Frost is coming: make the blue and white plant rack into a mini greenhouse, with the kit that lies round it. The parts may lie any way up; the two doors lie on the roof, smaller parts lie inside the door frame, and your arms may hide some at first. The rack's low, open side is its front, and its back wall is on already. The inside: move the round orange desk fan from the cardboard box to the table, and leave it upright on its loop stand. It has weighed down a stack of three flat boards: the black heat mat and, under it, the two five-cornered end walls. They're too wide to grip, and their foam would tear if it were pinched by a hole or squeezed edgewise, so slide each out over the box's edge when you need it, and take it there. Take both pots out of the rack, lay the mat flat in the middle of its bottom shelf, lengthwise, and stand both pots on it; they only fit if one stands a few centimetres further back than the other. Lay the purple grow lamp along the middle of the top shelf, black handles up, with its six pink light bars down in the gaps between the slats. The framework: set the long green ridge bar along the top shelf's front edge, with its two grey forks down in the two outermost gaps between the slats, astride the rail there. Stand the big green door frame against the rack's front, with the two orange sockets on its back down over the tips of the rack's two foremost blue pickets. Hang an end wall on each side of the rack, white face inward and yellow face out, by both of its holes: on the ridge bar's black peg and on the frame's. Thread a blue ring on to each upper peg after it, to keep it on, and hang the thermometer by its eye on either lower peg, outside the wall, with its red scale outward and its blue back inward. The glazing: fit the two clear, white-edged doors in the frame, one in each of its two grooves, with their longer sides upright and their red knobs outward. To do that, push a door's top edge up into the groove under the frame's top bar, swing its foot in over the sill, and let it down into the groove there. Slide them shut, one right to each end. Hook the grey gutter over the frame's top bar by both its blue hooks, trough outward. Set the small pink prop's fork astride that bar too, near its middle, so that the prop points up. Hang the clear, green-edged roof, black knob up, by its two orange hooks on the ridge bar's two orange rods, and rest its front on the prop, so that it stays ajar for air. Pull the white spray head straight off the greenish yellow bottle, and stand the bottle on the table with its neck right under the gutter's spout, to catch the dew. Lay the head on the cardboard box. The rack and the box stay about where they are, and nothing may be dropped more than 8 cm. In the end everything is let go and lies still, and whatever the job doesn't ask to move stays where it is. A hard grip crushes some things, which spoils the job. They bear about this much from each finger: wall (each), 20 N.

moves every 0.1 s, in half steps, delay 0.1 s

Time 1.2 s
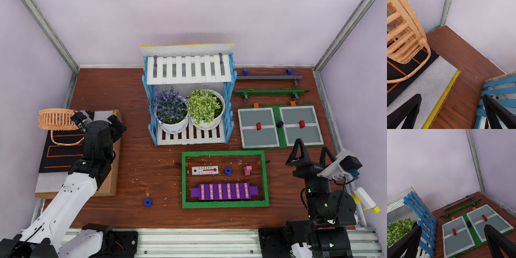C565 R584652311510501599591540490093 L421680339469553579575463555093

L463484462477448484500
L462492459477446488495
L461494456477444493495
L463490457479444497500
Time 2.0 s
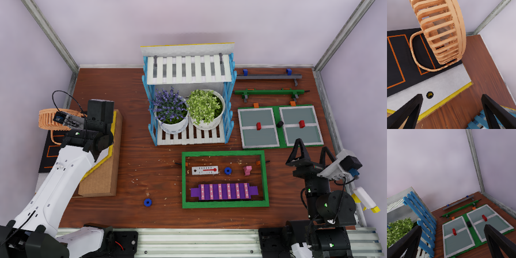C565 R584652311510501599591540490093 L414672334446568549536466587088

L452464470484442510500
L449460477486444511500
L447458481486446511500
L443458494490450511500
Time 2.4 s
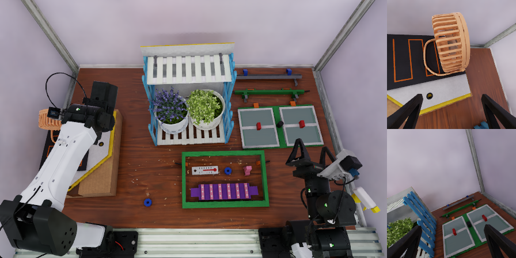C565 R584652311510501599591540490093 L410666336436570533513468594088

L442456505492454512500
L455470496490468511500
L469482482488480510500
L480494468487488509500
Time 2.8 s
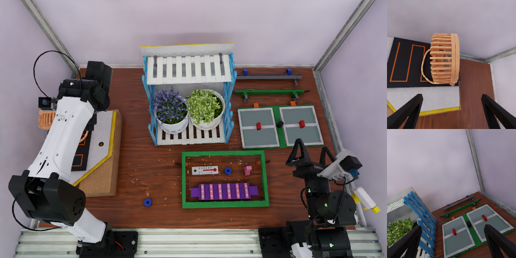C565 R584652311510501599591540490093 L404661341431569521495467594088

L485492472488492510500
L486492480491494509500
L484490483491496509500
L487492487494496508500
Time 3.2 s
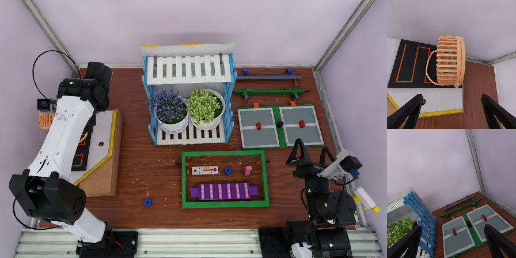C565 R584652311510501599591540490093 L403661339430569518493469595088

L490494493495498506500
L496500496
hold
hold
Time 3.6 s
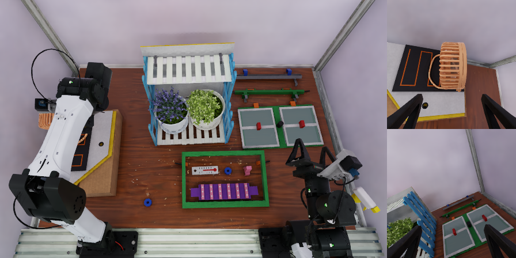C565 R584652311510501599591540490093 L402660337427567515493471596088

hold
hold
L481516520505502498500
L464530536510506498500
L463536540510508498500
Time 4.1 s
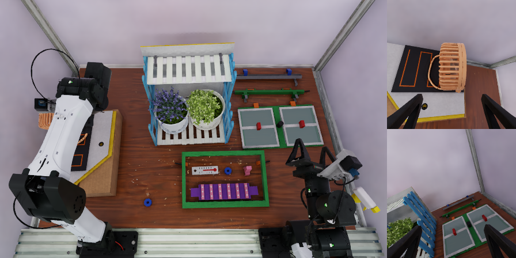C565 R584652311510501599591540490093 L400660338427567515492470595088

L465540530505508498500
L474530525505508498500
L478530518504506497500
L482524514503506495500
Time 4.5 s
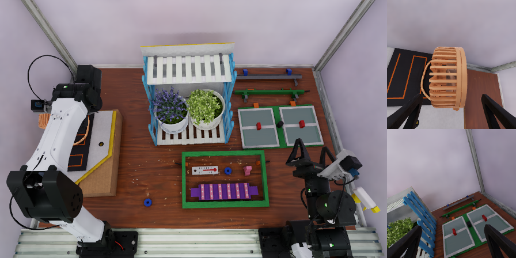C565 R584652311510501599591540490093 L393666340426565515493470595088

L488522507503504495500
L493522505501504494500
L495524502499504493500
L497524501499504493500
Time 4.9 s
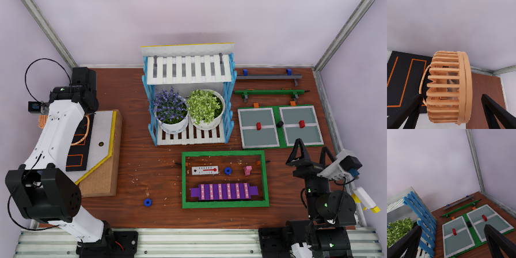C565 R584652311510501599591540490093 L390668340425565514492471595088

L496524498499504493500
L496526498499504493500
L498522499499504493500
L503516504501504494500
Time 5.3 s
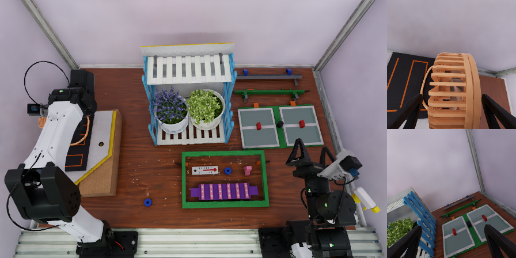C565 R584652311510501599591540490093 L388671339425565512491472596088

L506512505501504494500
L509512504501504494500
L509512504501504494500
L508512506502504492500
L507510504501504494500
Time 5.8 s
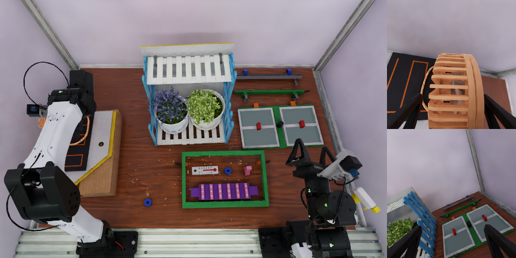C565 R584652311510501599591540490093 L387672339426566512491472596088

L505508503500504496500
L504504502
hold
L500496500
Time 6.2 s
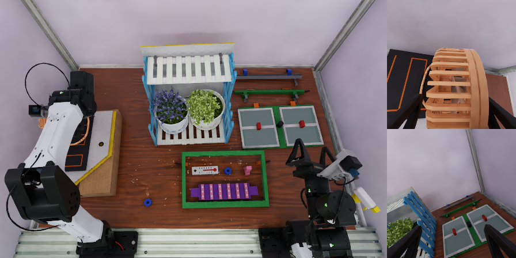C565 R584652311510501599591540490093 L388673340428568513491473596088

L498496499
L499496497
L499496497
L499496497
L499494497
L499494497
L499494497
L499496497
L498496499
hold
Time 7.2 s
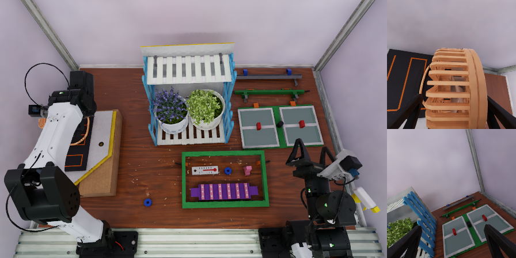C565 R584652311510501599591540490093 L388673340428568513492473596088

L500500500500500500460
L500500500500500500460
L500500500500500500460
L498500499500500500460
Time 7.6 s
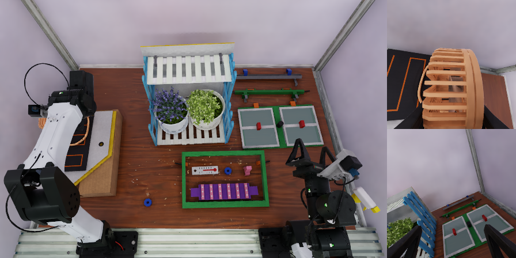C565 R584652311510501599591540490093 L388673340428568514492471595056

L499500497500500500460
L501500498500500500460
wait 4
L497466505496502509490
L494434513492506516490
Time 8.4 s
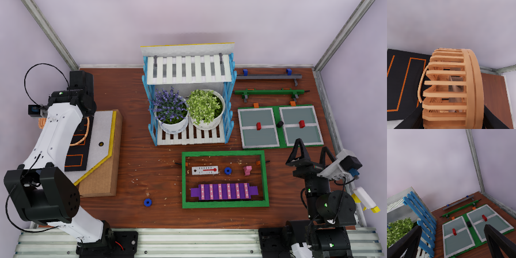C565 R584652311510501599591540490093 L388673340428568514492471595056

L493424541497512521490
L490428575505514525490
L490454575505512525490
L495468587509514522490
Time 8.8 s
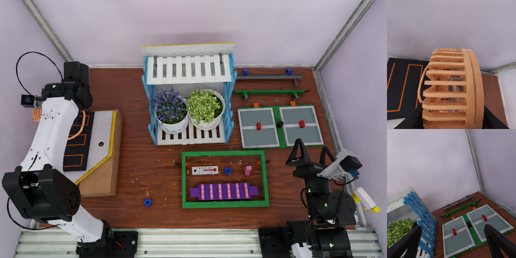C565 R584652311510501599591540490093 L387664344426565517498472596056

L501466598514516518490
L500458596518516518490
L501454606523518512490
L507460608524520505490
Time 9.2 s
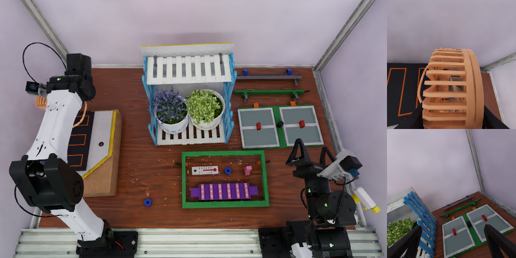C565 R584652311510501599591540490093 L387663354425562524506471596056

L509466600523518503490
L510484605523518498490
L510498607522518495490
L510506616523518494490
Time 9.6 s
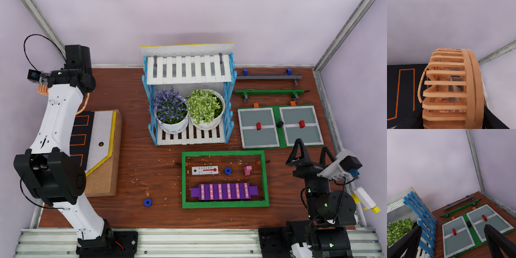C565 R584652311510501599591540490093 L388661363427561532513467593056

L511524613516516495490
L509538603509514495490
L507546595504514497490
L505530572507510499490
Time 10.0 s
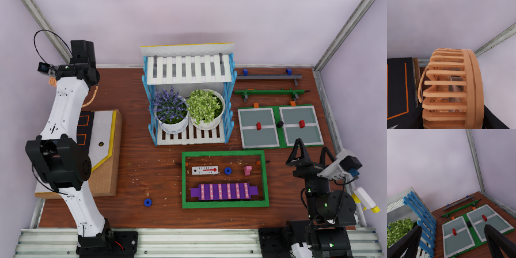C565 R584652311510501599591540490093 L390669377434564538519466592056

L502532563504510500490
L499536562504510502490
L498544568504510502490
L497538561504508502490
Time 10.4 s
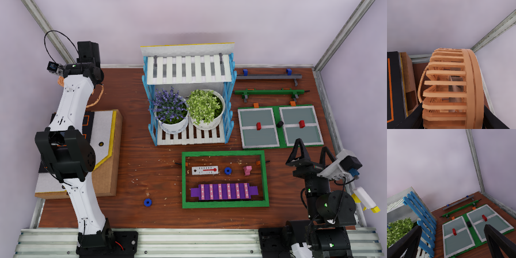C565 R584652311510501599591540490093 L391678383437568537523470593056

L497536552505506503490
L495524547510504503490
L493516546513502504490
L493516546516502503490
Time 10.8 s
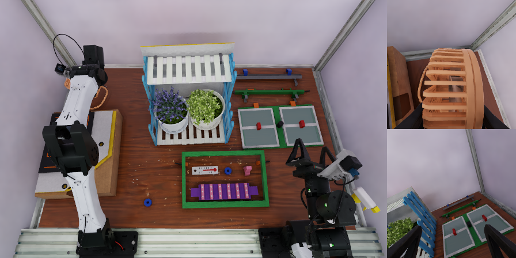C565 R584652311510501599591540490093 L391687386438570535525475593056

L493514541514500503490
L494516535512500504490
L495518529509500504490
L495518524509500504490
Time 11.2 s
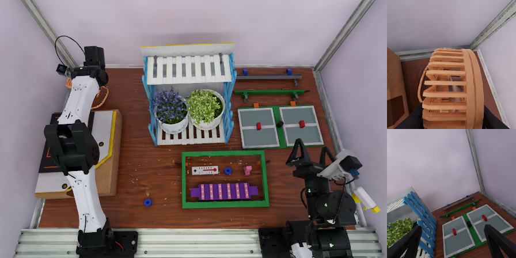C565 R584652311510501599591540490093 L391689388438570537526474593056

L494522521507498504490
L495522520507498504490
L494518521509498504490
L494514521509498504490
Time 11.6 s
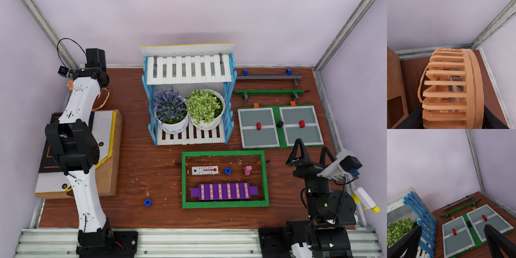C565 R584652311510501599591540490093 L391692387438570536526475593056

L493508523509498504490
L494506521509498504490
L494506521509498504490
L494506521509498504490
L494506521509498504490
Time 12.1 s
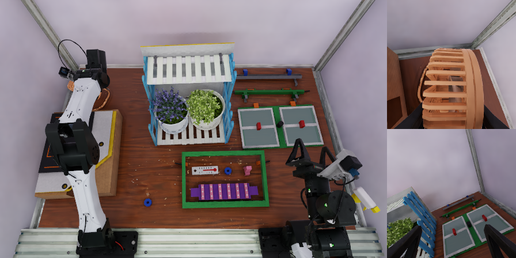C565 R584652311510501599591540490093 L391693388438570536526475593056

L495504520507498504490
L496502513505498503490
L496500507
hold
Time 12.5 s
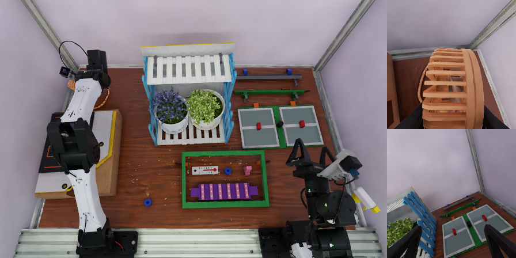C565 R584652311510501599591540490093 L390693390437568538526472592056

hold
hold
L500498500500500500533
L500498500500500500533
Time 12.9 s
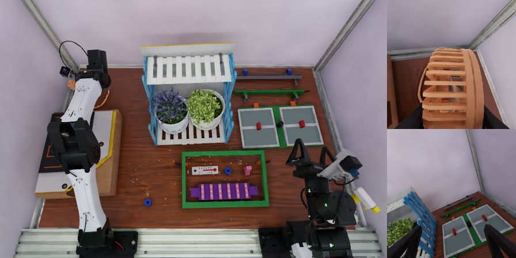C565 R584652311510501599591540490093 L390694390437568538526472592057

L500498500500500500528
L502504496
L503508495
L503508495
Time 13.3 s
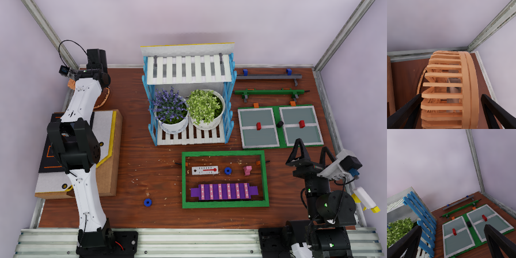C565 R584652311510501599591540490093 L390692391436567539525471592087

L503508495
L503508495
L503508495
L503508495
L502506496
L502504496
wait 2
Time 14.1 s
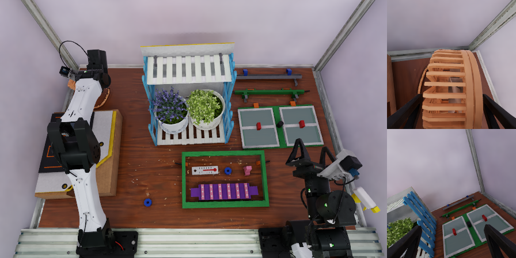C565 R584652311510501599591540490093 L390693390436567538525472592087

hold
L502494501
L502496501
L521482484498498499500
L541468467495498497500
L545462462495496497500
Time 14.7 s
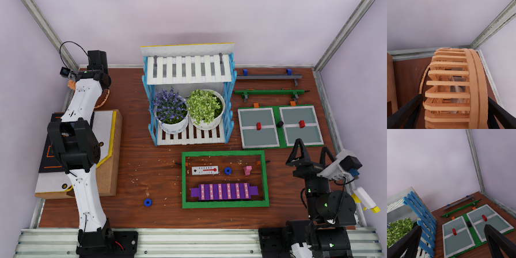C565 R584652311510501599591540490093 L390695389437568536525473593087

L558436459495502502500
L564416460496508504500
L539418457490512506500
L510428453485516508500
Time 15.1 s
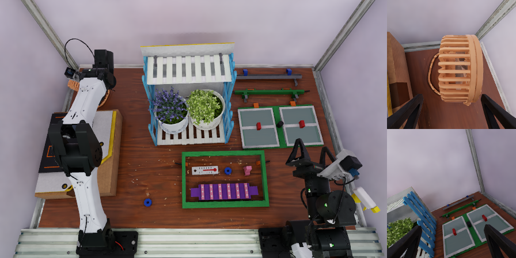C565 R584652311510501599591540490093 L399690384439571535527477594087

L489442454479518510500
L483456454473520509500
L474454445468526511500
L469450436463534511500
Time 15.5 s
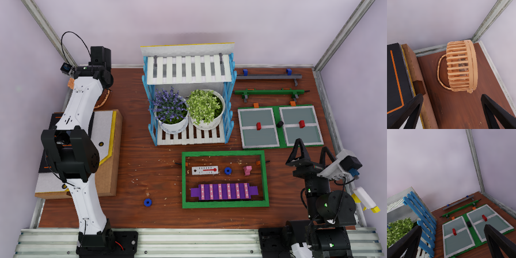C565 R584652311510501599591540490093 L398682378439572533535487593087

L464446429462538510460
L461446430462538510460
L463458435460540509460
L469474436457542510460
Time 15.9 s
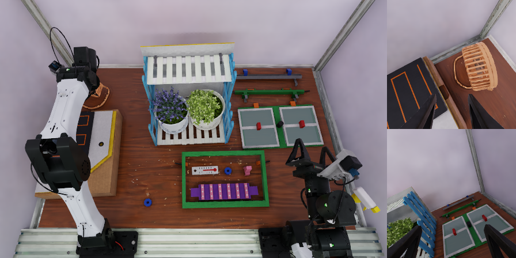C565 R584652311510501599591540490093 L392676368440575529548505587044

L470488438454542508460
L470494438454542507480
L467496439455542505500
L466500438456544503500
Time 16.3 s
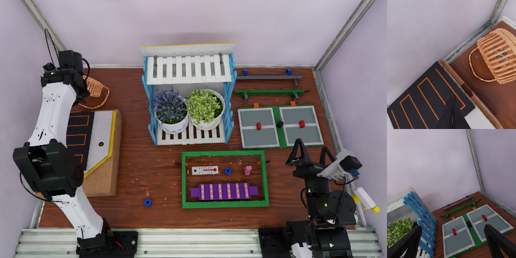C565 R584652311510501599591540490093 L385676359442579522562525574000

L464502438460544500500
L465506440461544498500
L464512442459544498500
L462514446460546496500
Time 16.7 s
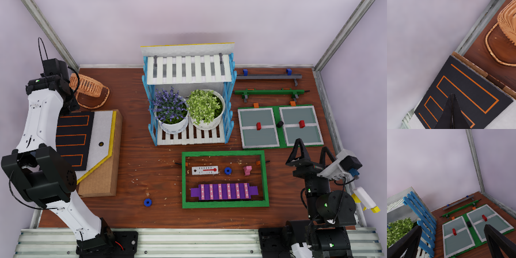C565 R584652311510501599591540490093 L378680349446583514574539555000

L463518444460546496500
L466518443461546494500
L481504462475536497500
L485500468479532497500
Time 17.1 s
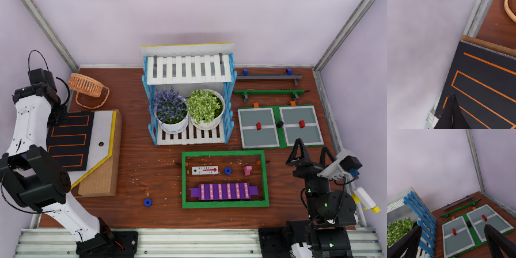C565 R584652311510501599591540490093 L371685339451587504583546531000

L487498471482530496500
L485498472485526495500
L486496480488520496500
L491496482493516496500
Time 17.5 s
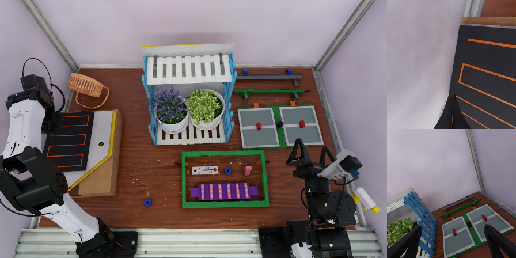C565 R584652311510501599591540490093 L368688334453588501587546516000

L496494485495512497500
L496496485495510497500
L494492486496508498500
L495492487497508496500
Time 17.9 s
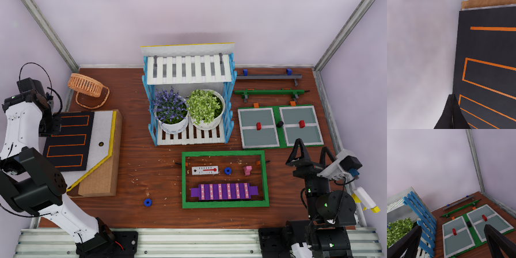C565 R584652311510501599591540490093 L366689331454589498589546509000

L496494485497506496500
L496494485497506496500
L498492490
L501490494
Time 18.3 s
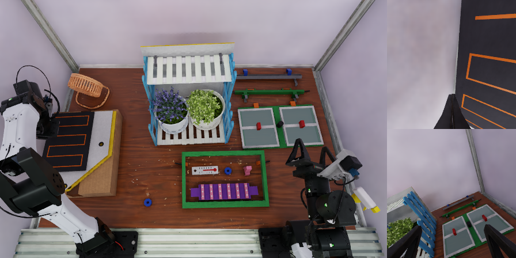C565 R584652311510501599591540490093 L365690329455589497589545507000

L504488497
L505488498
L505488498
L505488498
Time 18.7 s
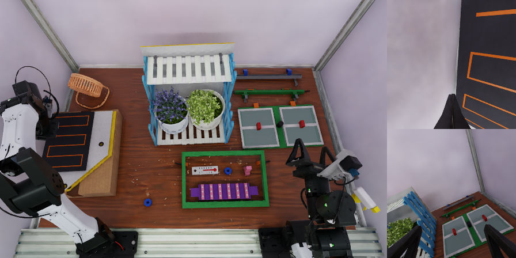C565 R584652311510501599591540490093 L364690329456590496589544505000

L505488498
L503490499
L501496498
hold
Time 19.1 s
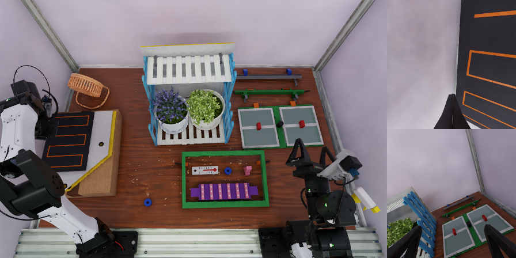C565 R584652311510501599591540490093 L365689329456590498590544505000

hold
L495514506504500502500
L492524512504500504500
L489528517508500506500
L489524517506500505500
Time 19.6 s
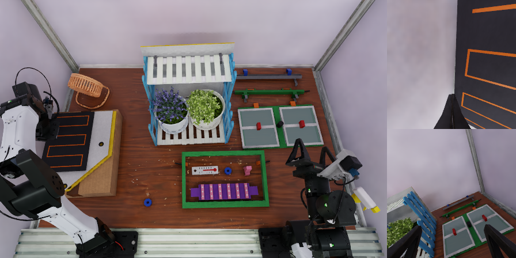C565 R584652311510501599591540490093 L365690328456590497590544505000

L491518513504500504500
L493518510
L495520506501498503500
L496522503499500502500
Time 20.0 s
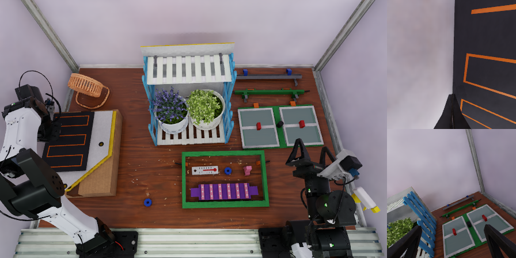C565 R584652311510501599591540490093 L365694329456590498590544505000

L496520503499500502500
L496520503
L496514504
L495510506
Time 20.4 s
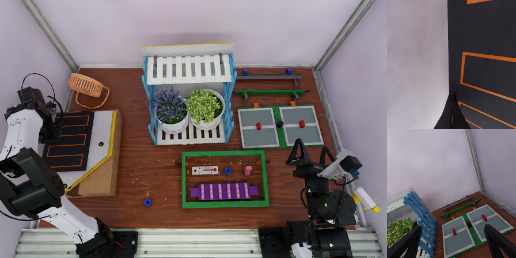C565 R584652311510501599591540490093 L365696328456590497590544505000

L494508508
L495508506
L495506506
L496508503
